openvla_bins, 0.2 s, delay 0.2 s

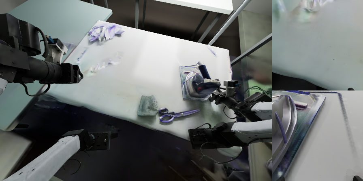R 490 -3 607, -23 -58 78, 97 -23 12, 78. L -267 -58 397, -3 -2 100, 100 -4 3, 70. Camera 562, 2 -39 -92

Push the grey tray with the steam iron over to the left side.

112 135 130 122 112 129 215 128 128 128 128 128 128 189
